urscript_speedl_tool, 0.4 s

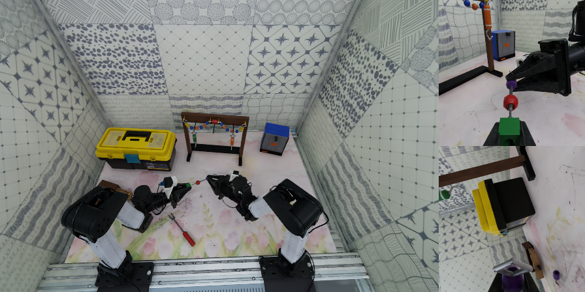R -29 757 436, -76 20 62, 1 96 -29, 16. L -126 744 387, 86 5 51, 51 -1 -86, 16. Camera 876, 1 77 64, 100 -2 0

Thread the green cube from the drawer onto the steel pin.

speedl(in_tool([0.000, 0.000, 0.000, 0.00, 0.00, 0.00]), a=5) # right
rq_move(252) # right
speedl(in_tool([0.001, 0.007, -0.012, 0.02, -0.01, -0.01]), a=5) # left
rq_move(248) # left
